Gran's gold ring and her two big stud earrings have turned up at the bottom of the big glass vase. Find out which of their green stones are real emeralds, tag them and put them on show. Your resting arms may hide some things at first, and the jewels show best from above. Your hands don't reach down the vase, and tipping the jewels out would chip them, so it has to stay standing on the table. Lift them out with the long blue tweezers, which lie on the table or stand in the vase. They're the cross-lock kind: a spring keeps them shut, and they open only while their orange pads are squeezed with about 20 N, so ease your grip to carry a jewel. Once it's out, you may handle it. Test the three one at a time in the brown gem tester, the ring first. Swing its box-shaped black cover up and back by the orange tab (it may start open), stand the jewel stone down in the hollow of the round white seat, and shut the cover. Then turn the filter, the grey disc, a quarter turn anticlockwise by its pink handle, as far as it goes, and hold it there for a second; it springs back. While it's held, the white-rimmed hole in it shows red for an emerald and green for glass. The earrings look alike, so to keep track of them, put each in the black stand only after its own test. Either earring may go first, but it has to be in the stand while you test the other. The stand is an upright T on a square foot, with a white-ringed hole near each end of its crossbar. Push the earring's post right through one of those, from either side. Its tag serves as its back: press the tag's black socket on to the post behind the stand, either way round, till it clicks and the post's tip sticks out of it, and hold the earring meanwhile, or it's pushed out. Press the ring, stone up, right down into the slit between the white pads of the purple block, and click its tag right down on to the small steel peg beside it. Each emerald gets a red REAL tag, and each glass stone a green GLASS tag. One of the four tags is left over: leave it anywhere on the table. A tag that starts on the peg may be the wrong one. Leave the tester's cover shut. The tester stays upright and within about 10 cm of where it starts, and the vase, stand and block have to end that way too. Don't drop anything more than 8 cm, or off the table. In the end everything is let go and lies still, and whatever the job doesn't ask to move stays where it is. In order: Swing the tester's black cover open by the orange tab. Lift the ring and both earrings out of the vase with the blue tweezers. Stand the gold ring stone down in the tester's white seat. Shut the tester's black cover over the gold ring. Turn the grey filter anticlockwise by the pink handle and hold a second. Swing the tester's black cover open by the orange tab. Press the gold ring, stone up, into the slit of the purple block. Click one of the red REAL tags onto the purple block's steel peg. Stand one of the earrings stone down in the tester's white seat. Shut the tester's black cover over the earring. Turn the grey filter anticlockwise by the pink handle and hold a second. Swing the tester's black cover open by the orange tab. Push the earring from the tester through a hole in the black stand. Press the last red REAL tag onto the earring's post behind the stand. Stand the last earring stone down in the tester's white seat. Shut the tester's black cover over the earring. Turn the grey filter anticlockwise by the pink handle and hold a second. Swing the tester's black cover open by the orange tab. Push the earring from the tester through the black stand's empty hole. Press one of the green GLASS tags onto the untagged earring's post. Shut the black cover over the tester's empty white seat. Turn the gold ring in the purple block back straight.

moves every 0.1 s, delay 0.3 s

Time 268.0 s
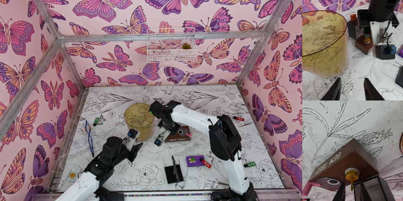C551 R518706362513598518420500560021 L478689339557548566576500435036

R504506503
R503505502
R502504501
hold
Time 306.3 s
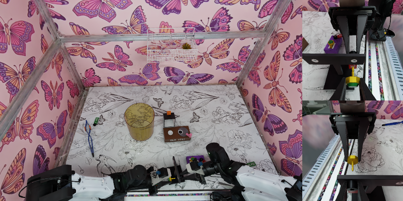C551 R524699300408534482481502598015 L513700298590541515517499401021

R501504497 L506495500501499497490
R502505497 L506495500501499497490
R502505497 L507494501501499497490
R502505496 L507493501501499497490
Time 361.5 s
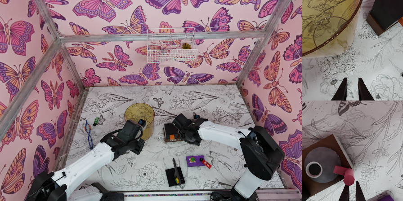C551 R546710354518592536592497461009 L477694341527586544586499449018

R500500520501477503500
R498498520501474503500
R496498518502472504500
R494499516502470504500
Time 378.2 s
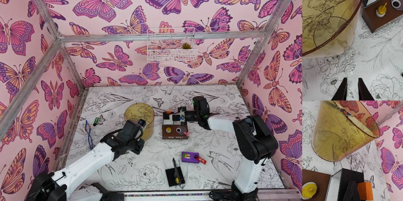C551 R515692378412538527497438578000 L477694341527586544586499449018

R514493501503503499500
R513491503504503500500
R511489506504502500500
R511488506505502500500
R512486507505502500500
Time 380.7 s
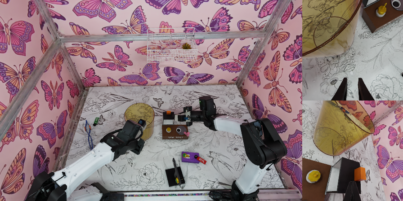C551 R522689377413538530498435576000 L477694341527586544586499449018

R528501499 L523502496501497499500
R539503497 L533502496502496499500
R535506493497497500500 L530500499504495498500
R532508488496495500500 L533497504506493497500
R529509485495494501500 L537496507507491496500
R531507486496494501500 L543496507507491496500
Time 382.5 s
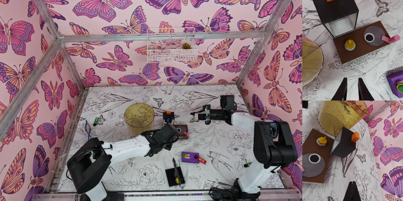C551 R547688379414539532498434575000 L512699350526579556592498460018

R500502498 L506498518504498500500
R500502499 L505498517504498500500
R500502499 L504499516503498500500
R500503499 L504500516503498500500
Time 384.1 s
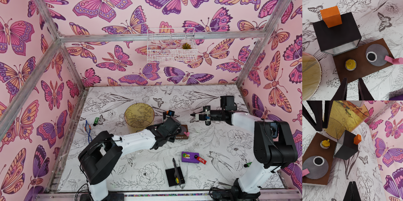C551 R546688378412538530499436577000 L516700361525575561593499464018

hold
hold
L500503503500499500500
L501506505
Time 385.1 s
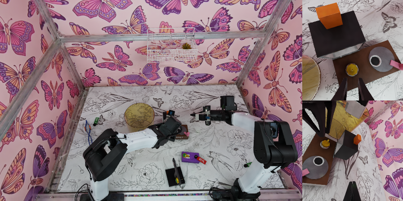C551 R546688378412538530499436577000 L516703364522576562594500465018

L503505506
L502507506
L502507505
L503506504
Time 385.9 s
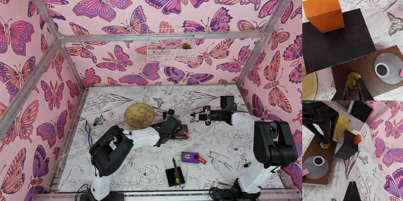C551 R546688378412538530499436577000 L517707368521575562595500468018

L501501499
L502501499
L502501499
L501501498
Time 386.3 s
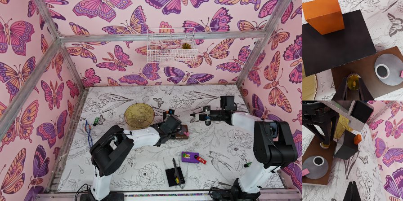C551 R546688378412538530499436577000 L517707369521575563595500468018

L501501498
L501501498
L501501499
L500501499
L500501499500499500495
L500501499500499500495
L500501499500499500493
L499501499500499500494
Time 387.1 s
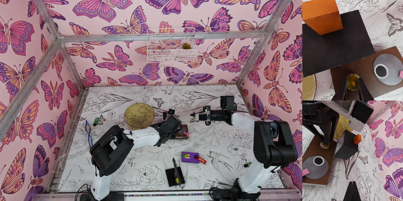C551 R546688378412538530499436577000 L517707369522575562595499467017

L499501500500499500495
L499501500500499500495
L499501500500499500495
hold
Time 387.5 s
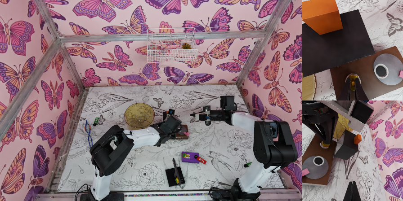C551 R546688378412538530499436577000 L517707369522575562595499467004

hold
hold
L499500500500500501506
hold
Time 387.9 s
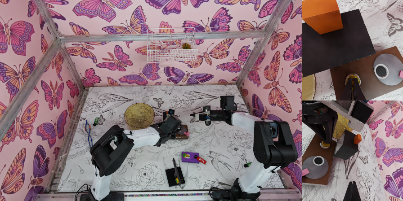C551 R546688378412538530499436577000 L517707369522575562595499468003

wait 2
R500500500501500500538 L499498500
R500500500501500500538 L500495500
R500500500500500500523 L499488498499501499500
L498482496
L496472490497502495500
L495461484495504491500
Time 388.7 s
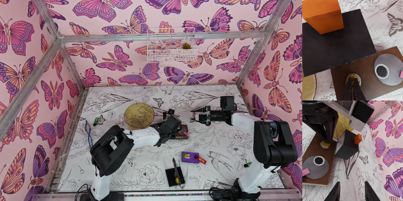C551 R546689378412538530499436577037 L517707369521575562595500468003

L492453476492506485500
L488453470489507482500
L489470474490506486500
R496496497500501502500 L490476470487507486500
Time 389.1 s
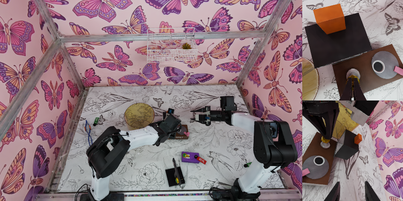C551 R546689378412538530499436577037 L516700366527576560594494466003

R491494494499502504500 L490479465486509485500
R491494493499503504500 L490482468487507487500
R482484488499505508500 L490474469488508485500
R473473484500508512500 L492471469488508483500
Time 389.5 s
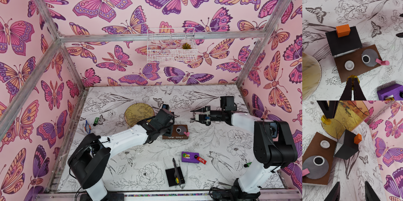C551 R546689377412538530499437577037 L513691361538576553591480464003

R473471485501508513500 L491478470488508485500
R472466487501510515500 L488476473488508485500
R473463491501512516500 L488475477488509484500
R473465489501512516500 L487477479488509485500
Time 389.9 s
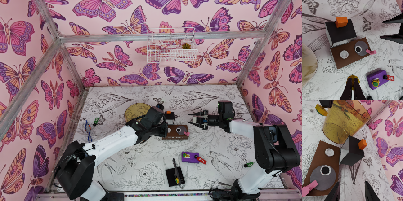C551 R541690371412534532507441581037 L509684354550575544586464463003

R472462488501513518500 L485474483488510484500
R472460488501514519500 L485472485488512483500
R475461489501514518500 L486471488490512484500
R475458489501515520500 L486463491491512482500
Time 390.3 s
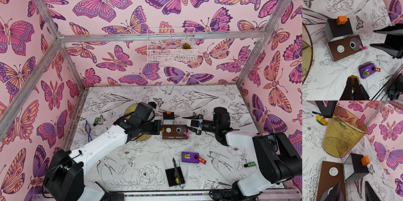C551 R530684364411524539522447582037 L504677351562571534578448466003

R476458489501517521500 L487459492492514481500
R478461488501516520500 L487462493492513482500
R479460488500516521500 L487466493491513482500
R480458489500518522500 L487470491489514482500
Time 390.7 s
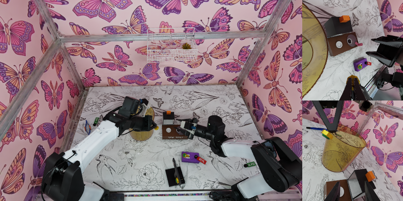C551 R521679358412515545534453582037 L497672353571566525571436470003

R482460489500517521500 L488472491490513482500
R483461488499518522500 L489471490491512483500
R485461489498519522500 L492472487492512483500
R486463490498518522500 L494473488493511485500
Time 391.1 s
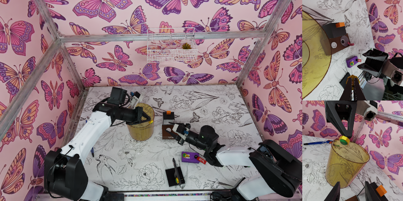C551 R510674351415505553547462580037 L490664357580557516559425472003

R485464494498517521500 L496477488495509486500
R486464500498517521500 L498480487496508488500
R487463501499515520500 L499482487497506489500
R495468503500513517500 L500483490498505491500
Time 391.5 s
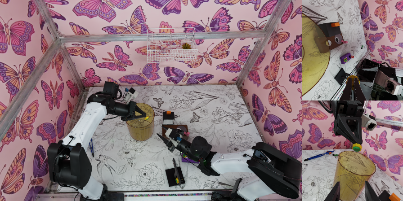C551 R501668343421496561560472575037 L486659358587550507550417475003

R497472508501510514500 L501485491499504492500
R497476510501508511500 L502486492499504493500
R494477510501505510500 L502487493500503493500
R494478507501504509500 L502487493500503493500
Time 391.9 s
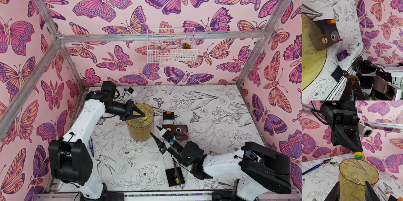C551 R495664342429490570570480569037 L485657357589546503545414476003

R494480505501503508500 L502487494500502493500
R496483503501502507500 L502488494500502494500
R496485503501501506500 L502490496500501496500
R495487504501501506500 L502492497
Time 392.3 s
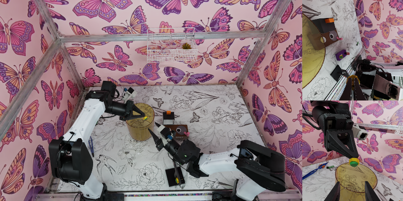C551 R493661345433487573574484565037 L485656356590544501543413476003

R494486506501501505500 L501495498
R496487505501501505500 L500497498
R498487503501501505500 L500498499
R499489501501500505500 L500498499
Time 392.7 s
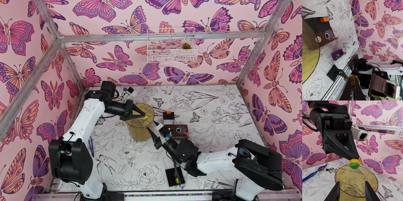C551 R491660346434486573575484565037 L485654355591541500539411476003

R500489501501500504500
R500488501501501505500
R500488500501501505500
R501489500501501504500
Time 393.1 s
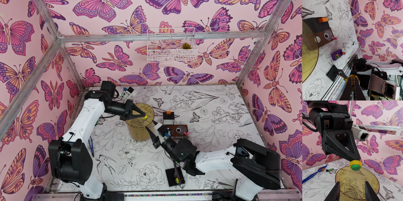C551 R490660347434486573575485565037 L485654355592540500539411475003

R502491501501501504500
R502493501501501503500
R501493500
R501495500
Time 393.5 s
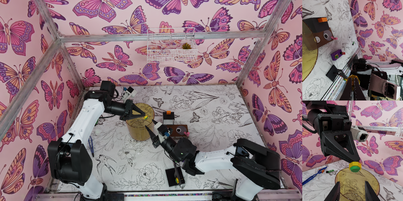C551 R490658347434485574575486564037 L485653355592540500539411476003

R501498500
hold
hold
L499502500
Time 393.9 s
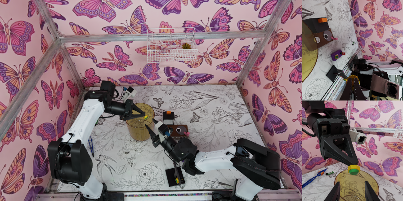C551 R490657347435483574576487564037 L485653355592540501539411475003

L499502500
R498499503
R495496506499500498500
R495496506
R493499507498500498500
R494503508498500497500
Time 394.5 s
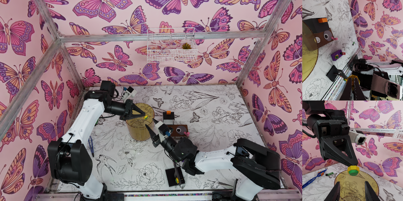C551 R490656347435481574576488564037 L485653355592540501539411475003

R494504509498500497500
R494505510498500496500
R494509508497500496500
R493511508497499495500
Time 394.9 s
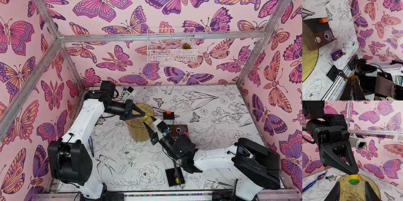C551 R488652349436480574577489563037 L485653355591540501539411475003

R492511508498499496500
R494511507498499496500
R494510505498499496500
R496509502499498496500
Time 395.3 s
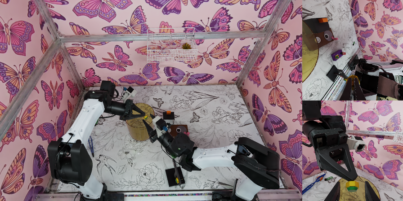C551 R487652351436481575577489563037 L485653355591540501539411475003

R496508502499498497500
R496508502499498497500
R497508502499499497500
R497508501499499497500
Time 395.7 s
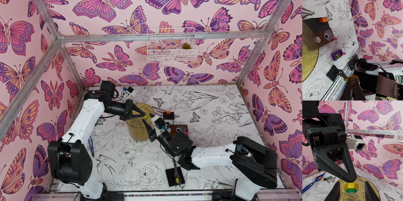C551 R487652352437482575577489563037 L485653355591541501539411475003

R497505500
R498503500
hold
hold
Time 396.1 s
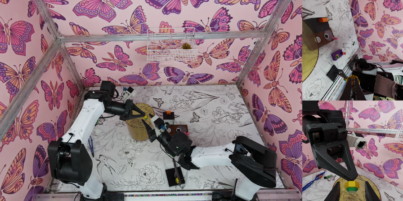C551 R486654352435484575576488563037 L485653355591541501539411475003

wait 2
R501499501500500500493
R501499501500500500493
R500499500500500500486
R500499499500500500486
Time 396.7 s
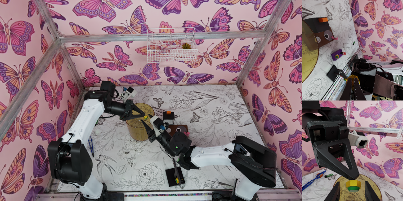C551 R486655352435484574576487564035 L485653355591541501539411475003

R500499499500500500486
R500499499500500500487
R500499499500500500488
R500499499500500500493
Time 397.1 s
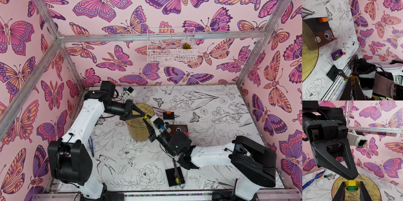C551 R486655352435485575576487564021 L485653355591541501539411475003

R500499499500500500493
R500499499500500500493
hold
hold
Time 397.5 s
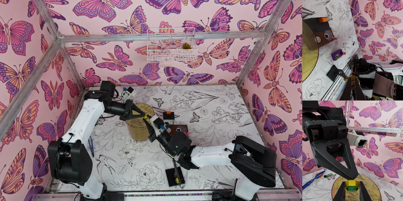C551 R486655352435485575576487564021 L485653355591541501539411475003

hold
L500500500500500500517
L500501500500500500517
L494498500500500500511
R501497500 L488496500
R501496500 L485493500
R501496500 L489492501
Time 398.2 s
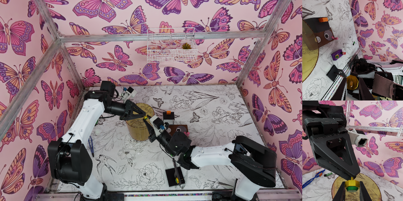C551 R486655352435486575576487564021 L485654355591541500540411476019

R501496500 L492492500
R501496500 L493492500
R501496500 L491492501
R501497500 L491491501
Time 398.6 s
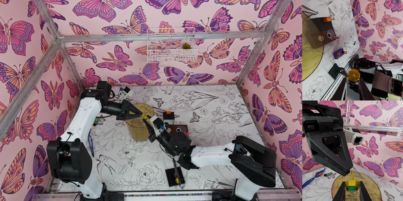C551 R486656352435486575576487564021 L481653355591542501541412476019

R501497500 L491491500
R501497499 L492491500
R500497499 L495492501
R500497500 L498493500
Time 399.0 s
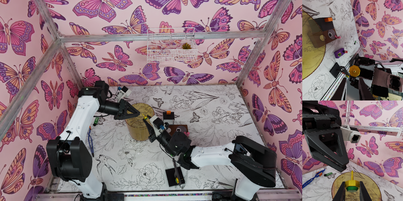C551 R486656352435486575576487564021 L478652355591542501541412475019

L500494501
L500494501
L500494502
L500494502
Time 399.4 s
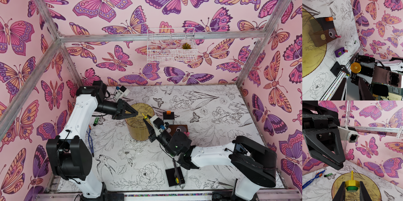C551 R486655352435485575576487564021 L477652354591542501541412475019

L500494502
L500496502
L500498501
hold
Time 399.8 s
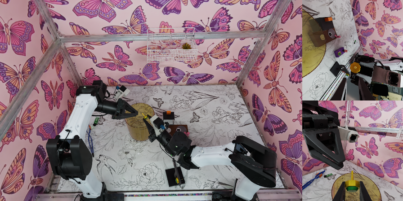C551 R486655352435485575576487564021 L477651355591542501540412475019

hold
hold
R504504497499497499490 L496504502500500503512
R508508495499495498490 L492508504501500505512
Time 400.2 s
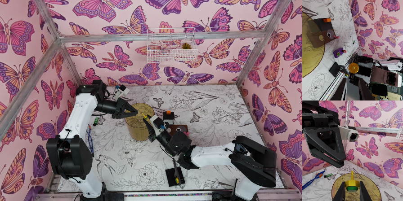C551 R486655352435485575576487564021 L477650355591540501539412475019

R517518488497489495490 L482517508503501511507
R525532484495485492490 L474526510505502517500
R520532486495486493490 L477524508504502517500
R517534482494483492490 L475527507504503519500
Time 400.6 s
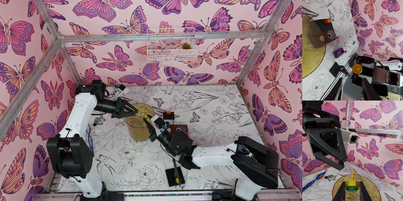C551 R487653351434484573575487565021 L476650356591541501540412474031

R517538479493481491490 L473529507505504521500
R518538480492482490490 L473528507504504520500
R520539478492481490490 L470531508504505521500
R520541475491478489490 L468533508504506523500
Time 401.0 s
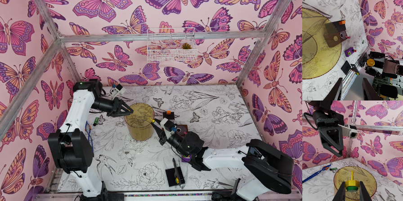C551 R495658348425488565566485573021 L469656360585552502551419470032

R519543476491480489490 L470529507503505521500
R520544474490479489490 L468530508503506522500
R521545471490478489490 L466531509502507522500
R520543474490480489490 L469528508502506520500
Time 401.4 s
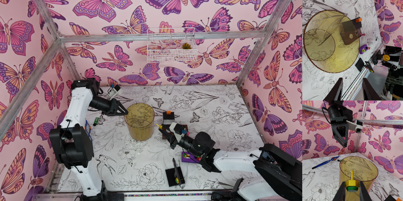C551 R505666344415496552552484584021 L460665364574567502563432464032

R521544471490479489490 L467530507501507521500
R522545469490477488490 L465531507501508523500
R522543470491479489490 L468527508501508521500
R524544468490478489490 L466529509500508522500
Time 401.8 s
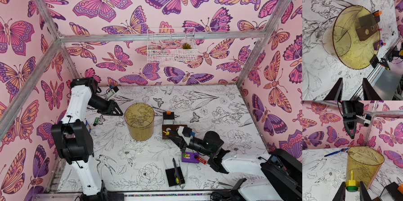C551 R511672340409504540540486591021 L453671367564577501570442459032

R525545465490476489490 L464529510500509523500
R524543467490478490490 L467526509500508521500
R525544463489477490490 L465527510500508521500
R527544460488476490490 L462528511499509522500
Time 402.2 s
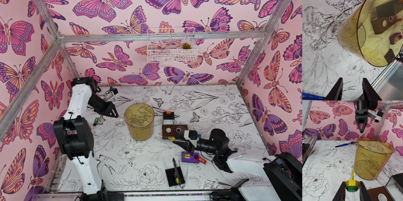C551 R519679336404512526524486596021 L445679370550587497576455453032

R525538463488478492490 L465525511499508520500
R522534463488478493490 L463527511499509521500
R521535460486478494490 L460529511498511523500
R518531461485482495490 L465523510498509520500
